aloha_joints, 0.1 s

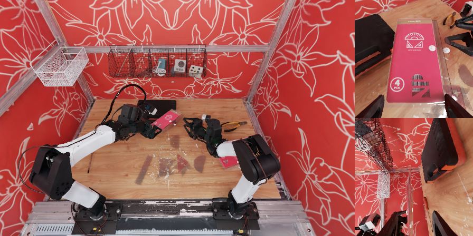R joints 19 94 35 49 -27 86, 381 -96 165, 69 71 -14, -11 -9 -99, 47. L joints -28 85 61 -18 15 3, 344 68 176, 51 -57 -64, -66 -74 13, 80. Camera -197 -51 848, 67 0 -74, -1 -100 0
[-0.494, 1.476, 1.062, -0.322, 0.263, 0.061, 0.85, 0.336, 1.634, 0.605, 0.857, -0.465, 1.509, 0.51]

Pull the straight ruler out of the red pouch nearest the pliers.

[-0.492, 1.472, 1.066, -0.324, 0.266, 0.064, 0.42, 0.271, 1.664, 0.730, 0.742, -0.561, 1.473, 0.44]
